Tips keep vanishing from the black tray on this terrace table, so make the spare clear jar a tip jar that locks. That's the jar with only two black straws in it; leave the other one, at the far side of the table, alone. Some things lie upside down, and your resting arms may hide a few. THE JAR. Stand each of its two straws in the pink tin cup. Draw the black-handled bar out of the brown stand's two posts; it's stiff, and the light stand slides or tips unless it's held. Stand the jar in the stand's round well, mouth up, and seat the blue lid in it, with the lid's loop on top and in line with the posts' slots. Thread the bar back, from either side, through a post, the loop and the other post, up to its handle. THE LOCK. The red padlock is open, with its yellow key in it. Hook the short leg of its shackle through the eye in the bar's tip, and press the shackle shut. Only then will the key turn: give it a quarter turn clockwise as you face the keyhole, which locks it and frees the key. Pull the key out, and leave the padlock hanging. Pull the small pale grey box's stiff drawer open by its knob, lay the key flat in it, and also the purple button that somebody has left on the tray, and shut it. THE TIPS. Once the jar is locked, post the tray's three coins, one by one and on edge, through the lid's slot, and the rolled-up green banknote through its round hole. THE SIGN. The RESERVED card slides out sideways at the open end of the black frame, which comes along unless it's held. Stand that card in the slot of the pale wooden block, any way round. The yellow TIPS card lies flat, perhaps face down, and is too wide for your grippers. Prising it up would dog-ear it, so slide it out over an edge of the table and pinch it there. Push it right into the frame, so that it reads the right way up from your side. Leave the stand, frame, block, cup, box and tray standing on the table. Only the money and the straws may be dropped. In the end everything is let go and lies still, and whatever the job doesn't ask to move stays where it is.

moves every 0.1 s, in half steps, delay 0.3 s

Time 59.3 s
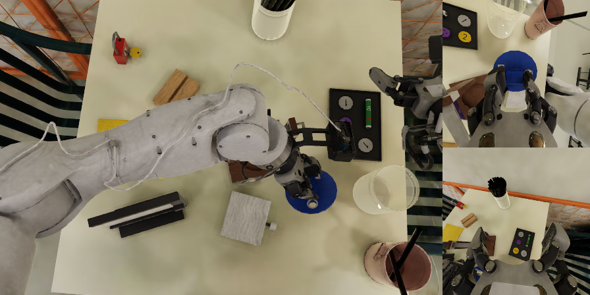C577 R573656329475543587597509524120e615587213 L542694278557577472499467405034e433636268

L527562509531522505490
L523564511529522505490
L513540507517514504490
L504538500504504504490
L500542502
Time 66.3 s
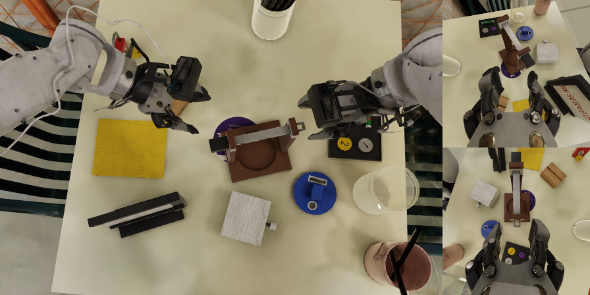C577 R536686309430570484478500598060e581591258 L487684312579558480475500403053e393618265

L491500509
R498496502e490494503 L498496504
Re490494503 L502494504
L502494502
L502494502
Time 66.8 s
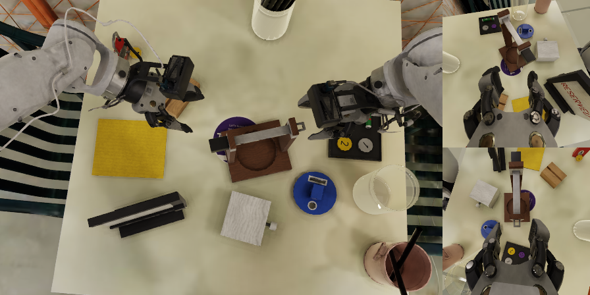C577 R536686309431570484478500598060e578589259 L484686313579558480476499403053e393615266

L504494502
L502494504
L502494502
L502494502
L502494502
L502494502
L502494502
L502494502
L502496502
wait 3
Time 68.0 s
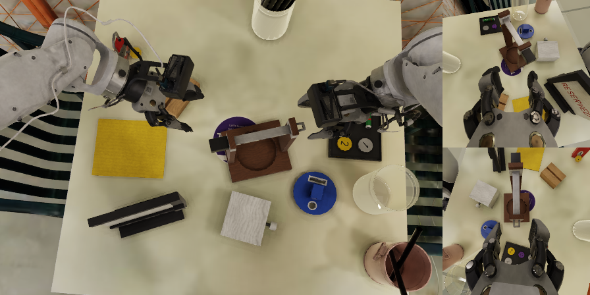C577 R536685309431570484478500598060e576589259 L484685313579558480476500403053e393615266

R486514498
R471530495
R463538490
R463538490 Le509478507
R477522495500498498460 Le509478507
R491510495500498498460e487500506 L496502500
R498502500500500500460
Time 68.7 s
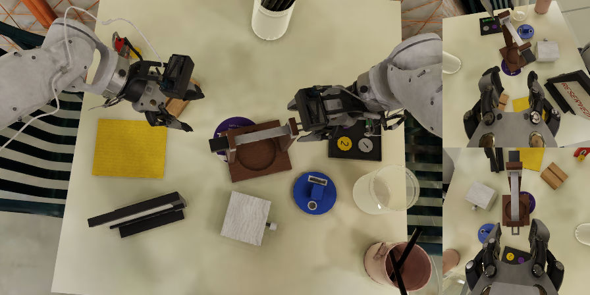C577 R532690309431570485478500598060e575591260 L484685313579558480476500403053e394615266

R500500500500500500462
R500500500500500500462
R500500500500500500462
R501500494500514500490
R503500488500528500490
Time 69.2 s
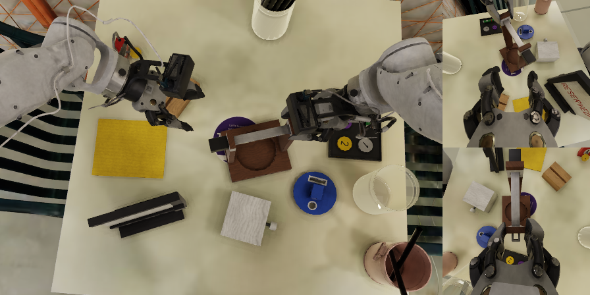C577 R529693308431571484478500597039e573591261 L484685313579558480476500403053e395612267

R506500481500532500490
R504500479498530500490 Le511480507
R502500480498528500490 L508510499e517480510
R502500482498524500490 L514518496
R502500486498520500490 L513518494
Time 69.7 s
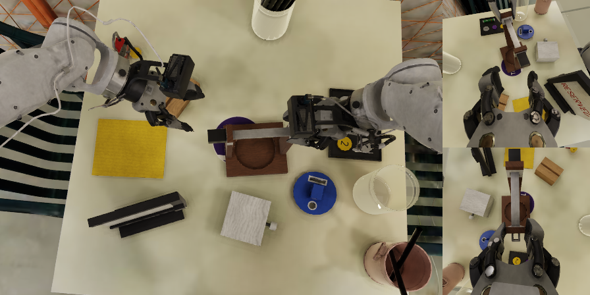C577 R529693306429571498496499600039e576586258 L484685313580557480476500403053e395612267

R503500492498510500490 L508510497
R501500492498508500490 L506510497
R501500492500512500490 L508512499e519488510
R501500490500514500490e517492486 L510514497e523488511
R501500492498514500490 L508514499
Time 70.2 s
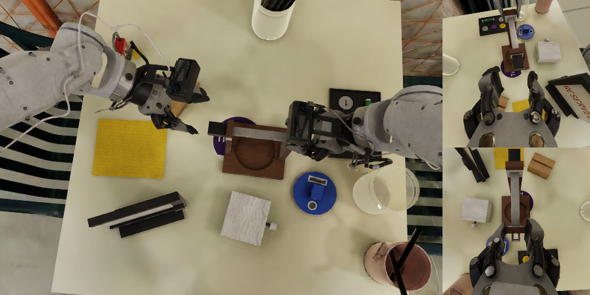C577 R529693304430571510513500599039e578581255 L487687312579558480476500403053e398610269

R499500492498512502490 L508512499
R499500494500506500490 L506508499
R500500496 L502504500
hold
hold
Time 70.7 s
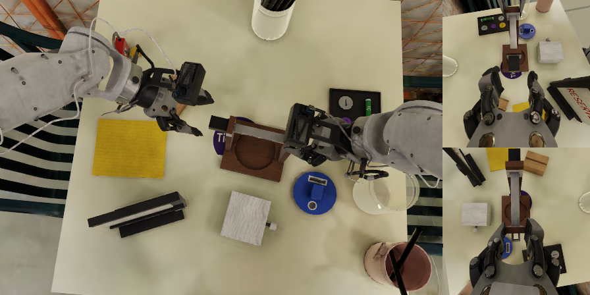C577 R529693302431571517524499597039e580579253 L489690312579558480476500403053e401609270

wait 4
L517512494498498500500
L533524490
L541530487
L541528489
L526516495500498498460
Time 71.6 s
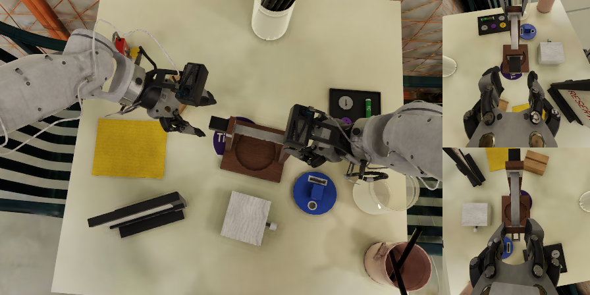C577 R529693302432571518524499597039e580579252 L490691312580558481477500403053e402610270

L510504499500498498460
L500498504500500500460
L500498502500500500473
L500498502500500500473
L500498502502500500473
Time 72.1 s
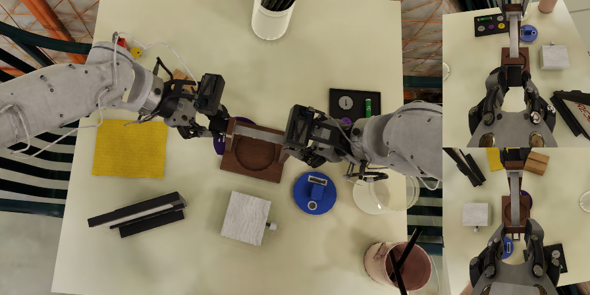C577 R529693302432571517524500597039e580579252 L497697310580557481477499403028e406613272

L490498503
L481498506
L455498511e486488498
L434498518e479486494
L448500516
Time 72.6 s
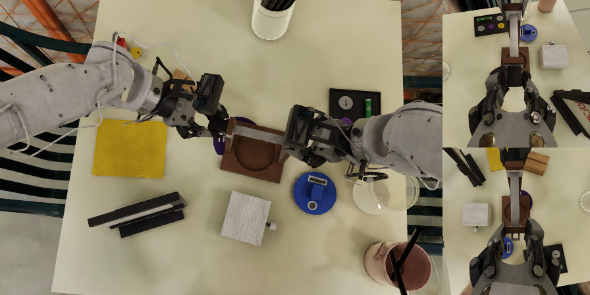C577 R529693302432571517524500597039e580579252 L496697310580557481477500403028e406613272

L449500516
L438498517
L449500516
L449500516
L437500515e492492497
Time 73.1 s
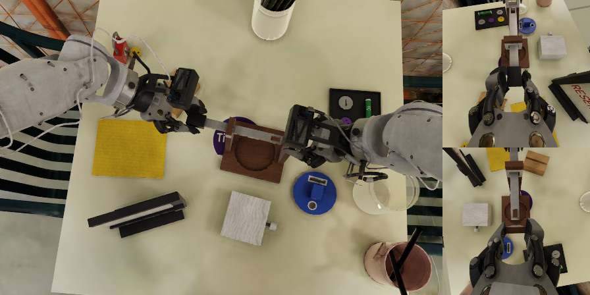C577 R529693302432571517524500597039e580579252 L486696312580557480476500403028e403612271

L449500514e498488500
L453500515
L451500516
L449500516
L469502510
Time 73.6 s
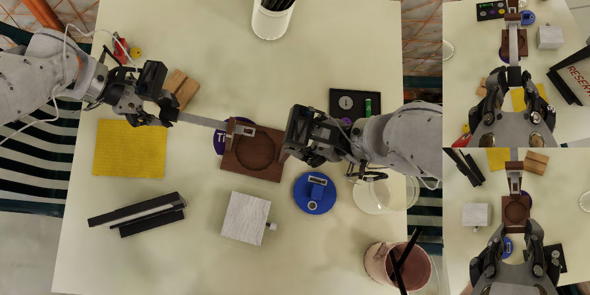C577 R529693302432571517524499597039e580579252 L471696316580557480476499403028e399611269

L475502509
L473500507e511492505
L473500507e513488507
L477500509
L481500508
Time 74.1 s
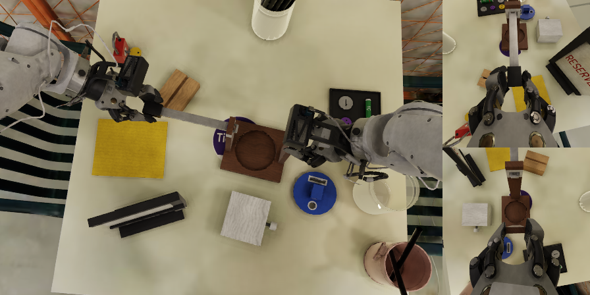C577 R529693302432571517524499597039e580579252 L463696318580557480477499403028e399611269

L483500506
L484500504
L482500504
L486500504e513494507
L492500503e515494506
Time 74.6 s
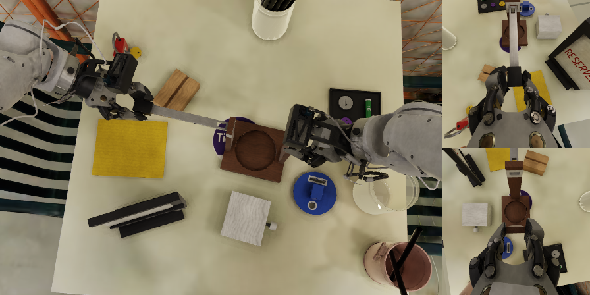C577 R529693302432571518524499597039e580579252 L458696319580557481476500403028e400610270

L496502502
hold
hold
hold
hold
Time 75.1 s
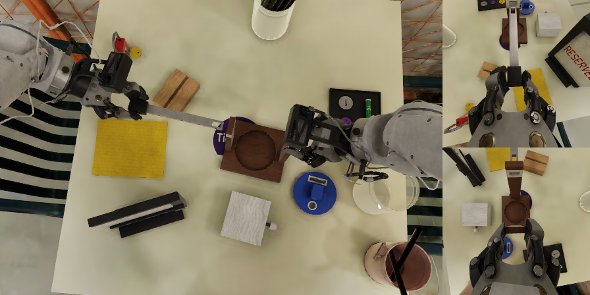C577 R529693302432571517524499597039e580579252 L456697319580557481477499403028e401610270

R500500498500500500522
R500500498500500500522
R500500500500500502519
hold
hold
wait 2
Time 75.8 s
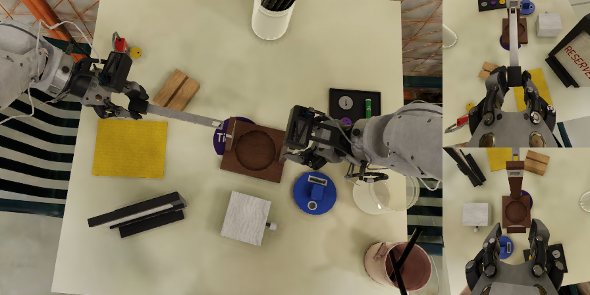C577 R529693302431571517524500597059e581578252 L456696320580557481477500403028e401610270

R518480496
R535460492
R557462491501498490500
R567476490500492482500
R550486494500494486500e512482479
R552496498500494486474e514490482
R562502493498492482474
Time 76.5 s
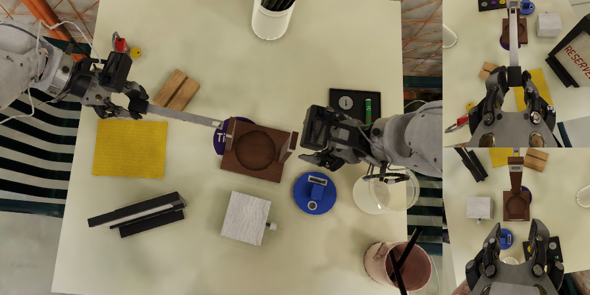C577 R537688299434573515522500598059e583574248 L456696320580557481477500403028e401610270

R570504494499492478483
R572506492499492478500
R571508490497492478500
R572508492497494478500e513498486
R570508492500494480500e517500486
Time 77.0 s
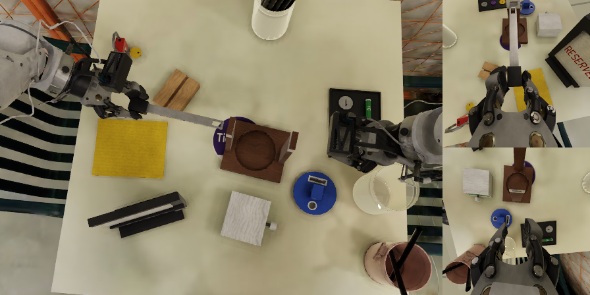C577 R551688297444582510515498599034e585571244 L456696320580557481477500403028e401610270

R568508492500494482500
R563508491498494482500
R542504495499496488500
R532504496499496490500
R534506494499496490500
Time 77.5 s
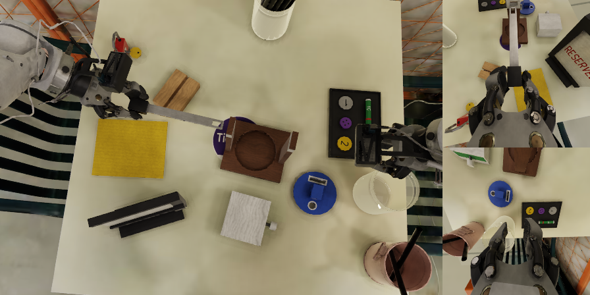C577 R570691294461592504507498600034e586570242 L456696320580557481477500403028e401610270

R534506494499496490500
R526506495499498492500
R520504496
R518504496500498496500
R516502498500498496500
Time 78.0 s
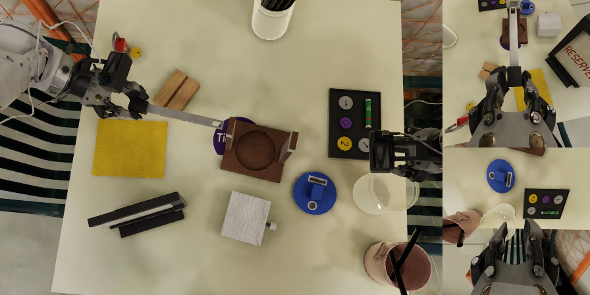C577 R579692292469595502504499600034e586570242 L456696320580557481477500403028e401610270

R514502498500498496500
R514504496500498496500
R514504496
R508502499
hold
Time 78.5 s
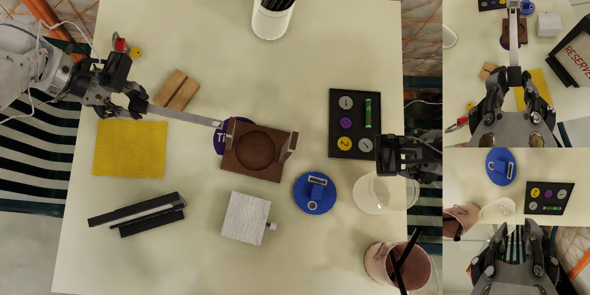C577 R583693291472596501503500600034e586570242 L456696320580557481477500403028e401610270

hold
hold
R498518502500500498500
R496538502
R494546501
R494546501
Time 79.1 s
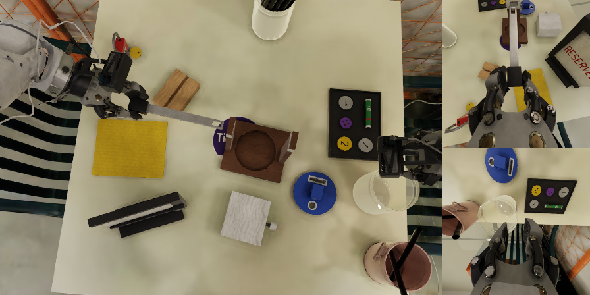C577 R585694291474596501502500600034e587571243 L456696320580557481477500403028e401610270

R496528500500500500466
R496510498500500500466
R498500502500500500479
hold
hold
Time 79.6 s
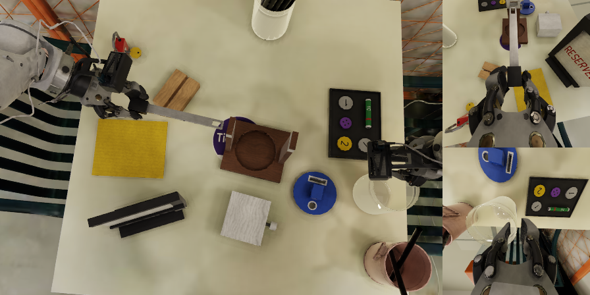C577 R584703291474597501502500600012e587576247 L456696320580557481477500403028e401610270

hold
R496464500
R498430500
R483442530e494470483
R468472552504500498497e485496508
R455486564
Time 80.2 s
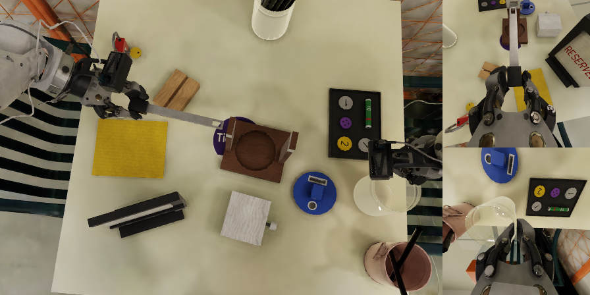C577 R584699291474597500502501600004e586575246 L456696320580557481477500403028e401610270

R470492540
R470496540504500500497
R463498547
R452494558504498500497
R468498538
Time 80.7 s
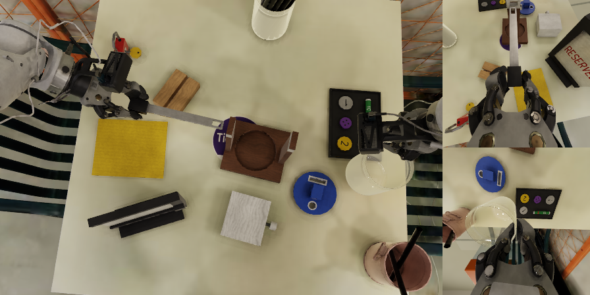C577 R577692302475597502503499600004e582573247 L456696320580557481477500403028e401610270

R466498536504498500497
R459498545504500500497
R448496556506500501497
R466498536
R466496534
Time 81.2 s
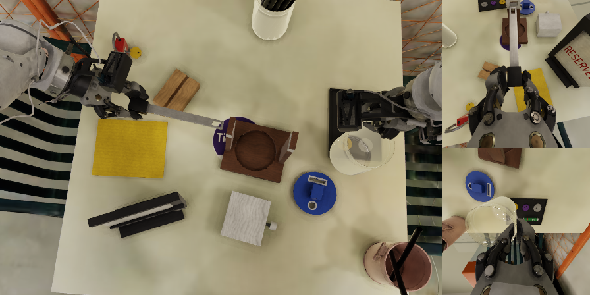C577 R569691311475597504503496600004e577575252 L456696320580557481477500403028e401610270

R455492543504498500497
R444490553508498499497
R463494532
R461494531502498500497
R452492538504498500497
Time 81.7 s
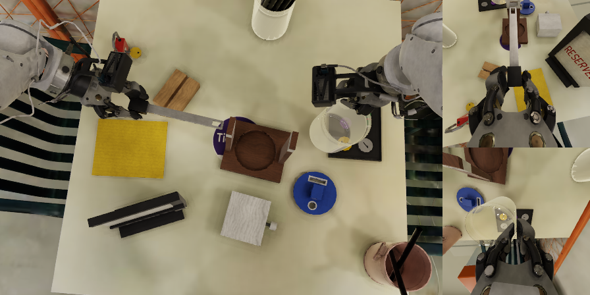C577 R556690324474596509503492600004e569579257 L456696320580557481477500403028e401610270

R437488546506498501497
R459492529
R456494523504498500497
R444494525
R427490527504496500497
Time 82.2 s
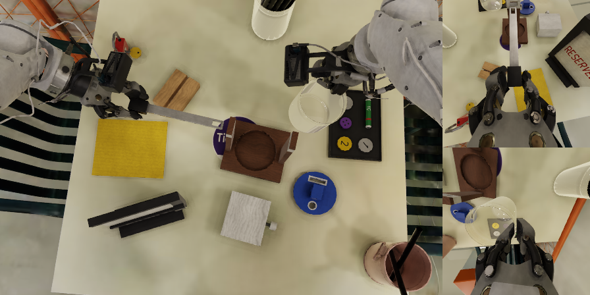C577 R545687333473596512503488599004e562582261 L456696320580557481477500403028e401610270

R454494517
R453498497e488500501
R442500485498496498497e486496500
R421498477496492500497
R452498485
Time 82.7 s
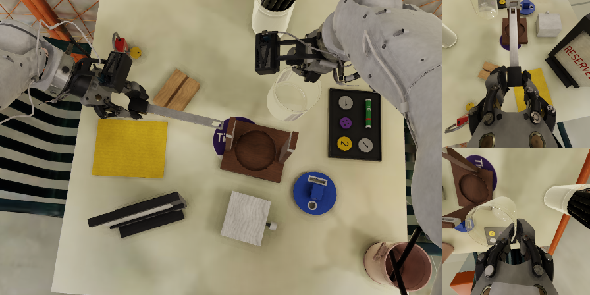C577 R532686338474596514501486599004e555584262 L456696320580557481477500403028e401610270

R468502467494496501497
R472508449490494499497
R462510436488492497497
R473506457492496499497e504488496
R483506460494496499497e514492496
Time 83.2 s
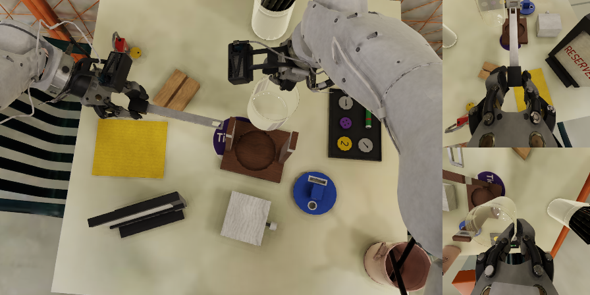C577 R520687332473596509498490599004e552582262 L456696320580557481477500403028e401610270

R489510457494496501497
R489512455492496501497
R492508467494496499497
R494504479
R495510491
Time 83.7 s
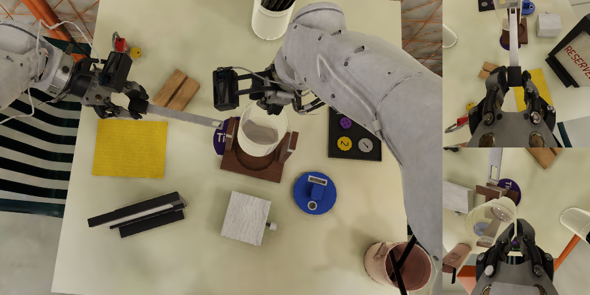C577 R515689321474597501493497600004e552580261 L456696320580557481477500403028e401610270

R498516498
R500518498
R500516498e511514507
R500516500e511514507
R498516500
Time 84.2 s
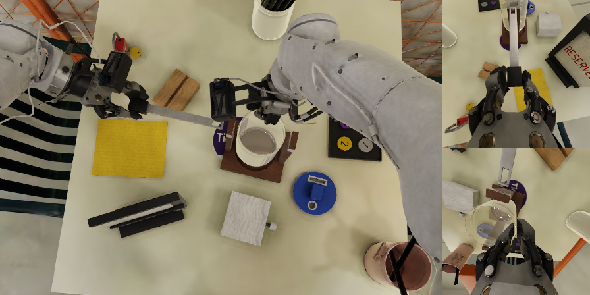C577 R514692316475597498492500600004e551580261 L456696320580557481477500403028e401610270

R500514500
R500508500
hold
hold
hold
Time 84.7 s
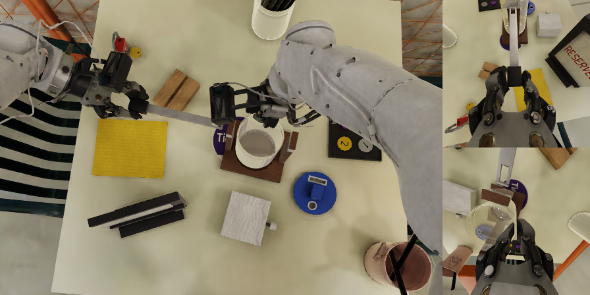C577 R514696316475597498492500600004e553583262 L456696320580557481477500403028e401610270

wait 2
R504508502498500502497
R506514501
R506514499496500502497
R502512500
R502514502
R502516498
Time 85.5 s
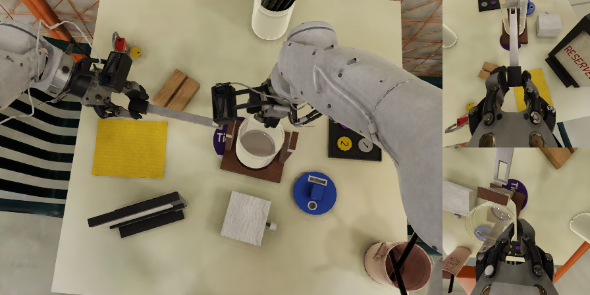C577 R514698316473596497491500600004e553584263 L456696320580557481477500403028e401610270

R502516498
R500510498
R500504498
hold
hold
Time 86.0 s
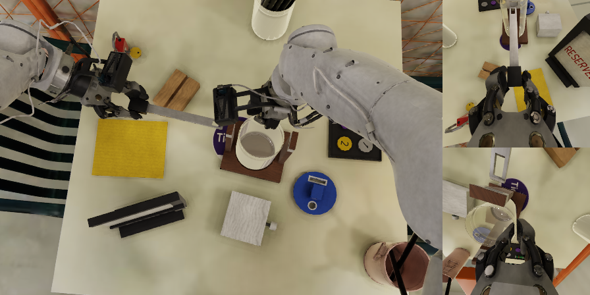C577 R515701316473596497492501600004e554587264 L456696320580557481477500403028e401610270

R500502500500500500521
R500502500500500500521
R502500500500500500516
hold
hold
hold
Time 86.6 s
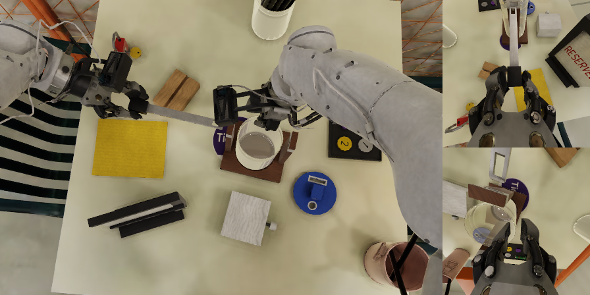C577 R515701316473596497492501600021e554587264 L456696320580557481477500403028e401610270

hold
R500472500
R500444500
R516430496503490494500
R529432489507482489500
R546438477509474487525e535446468
R559440471508470483525e544448463
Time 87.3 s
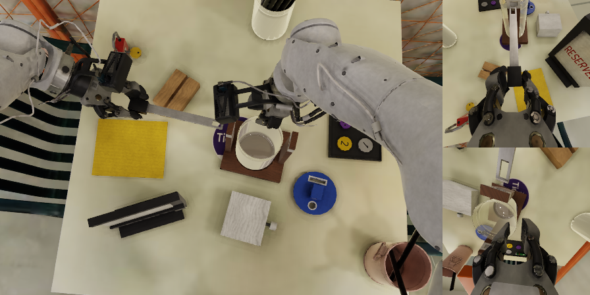C577 R516695316474597496490501600023e555583262 L456696320580557481477500403028e401610270

R561456467506472485515
R557468467505474487500
R539482473503482492500
R541490473503480492500
R552498466503472490500
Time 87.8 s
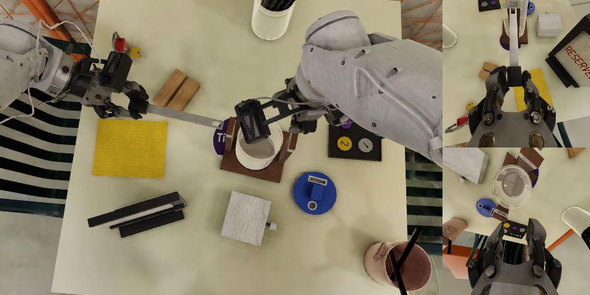C577 R530682310489599498467498594048e562570254 L456696320580557481477500403028e401610270

R537500474501480494500e508482483
R533510470499480494500e500484486
R548518464503470490500
R533514470499480494500
R521524469498480498500
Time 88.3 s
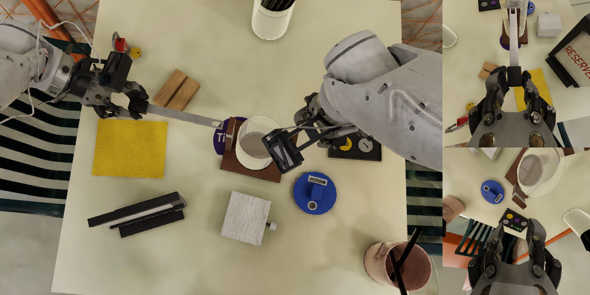C577 R541681303496600499448499586048e569566249 L456696320580557481477500403028e401610270

R526538467500470496500e502500500
R527556453498466498500e502506504
R525558453498466496500
R512538466498480498500
R506542469496482500500
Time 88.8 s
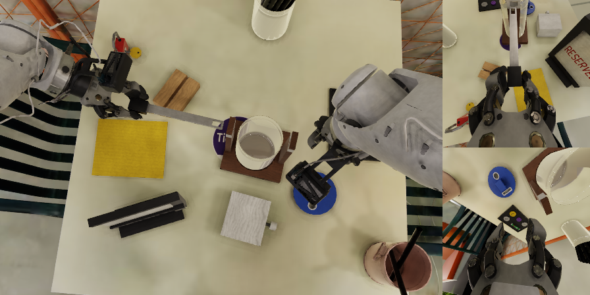C577 R549688295501600500428501570048e572566247 L456696320580557481477500403028e401610270

R508554469498472502500
R508546467496480500500
R503548470498480500500
R499554478500476502500e510536521
R501556470496478500500e510538521
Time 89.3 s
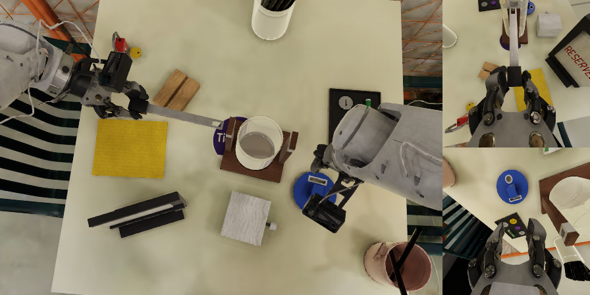C577 R552698288502600501415501552048e573569250 L456696320580557481477500403028e401610270

R497546478498484502500
R494536485498486502500
R496530486498490502500
R499524492500492500500
R499520494500492500500
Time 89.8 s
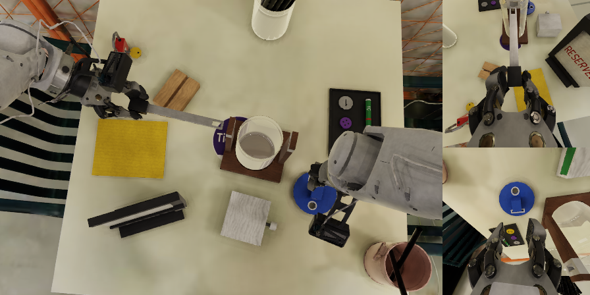C577 R552711282501600500406501535048e574577254 L456696320580557481477500403028e401610270

R498516496500494500500
R500516496500494500500
R500516496500494500500
R500516496500494500500
R500510498
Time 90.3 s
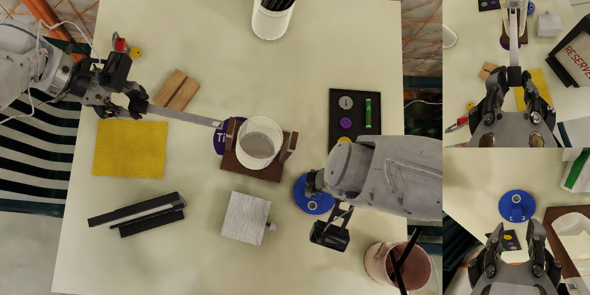C577 R551716280500600500404500528048e574580257 L456696320580557481477500403028e401610270

R500506500
hold
hold
hold
hold
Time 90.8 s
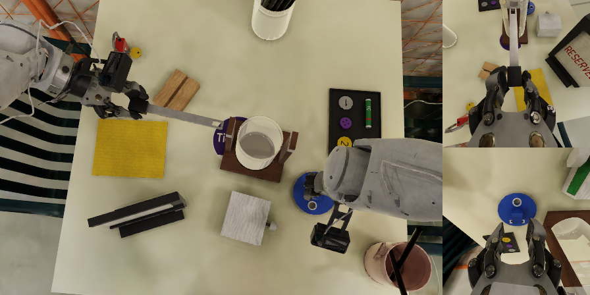C577 R551718280500600500403500525048e574582258 L456696320580557481477500403028e401610270

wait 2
R498518500
R496536502
R496544498
R494546501
R496528498500500500460
R498510498500500500460
R498500500500500500465
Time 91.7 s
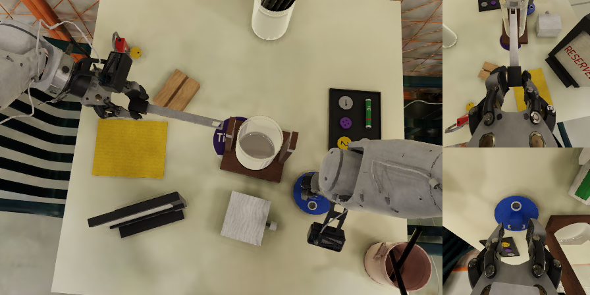C577 R551724280500600500403500525048e573587260 L456696320580557481477500403028e401610270

R498500498500500500475
R498500498500500500475
R498500498500500500475
R500466502
R502434504
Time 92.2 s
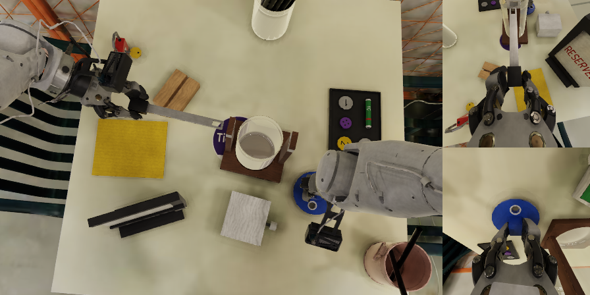C577 R551728281500600500403500525026e572590261 L456696320580557481477500403028e401610270

R517422544504502500490
R533430577508506499490e523458471
R536434599512506499490e520472478
R523436598512506501490
R507434600512504499490
R499432599512504499490
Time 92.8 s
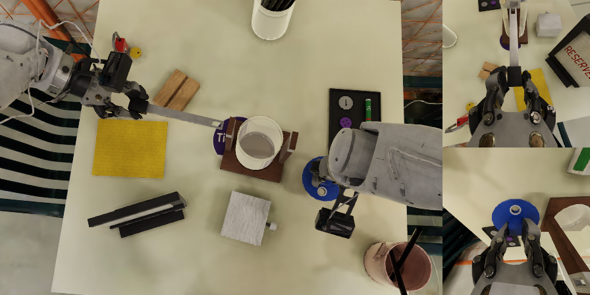C577 R554713289501600502404500526026e574580257 L456696320580557481477500403028e401610270

R479430597512502501490
R468430590510502501490
R447430579508500501490
R434432570506500501490
R417436546e466492506
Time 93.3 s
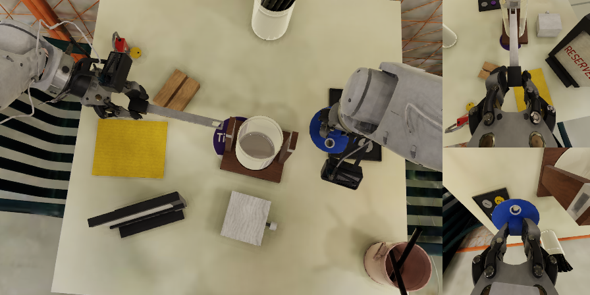C577 R554697313501599511404498529026e571576255 L456696320580557481477500403028e401610270

R409440529502496502490e468492502
R413458496498494502490
R429472476496496500490
R437482463492496499490
R444492454490494499490
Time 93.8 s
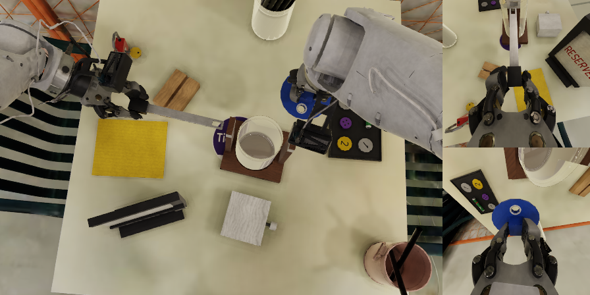C577 R538683324500599513404496529026e563574256 L456696320580557481477500403028e401610270

R451502445490494501490
R457506443490496499490
R472502463494496499490
R479510472496496500490
R485516474496498500490
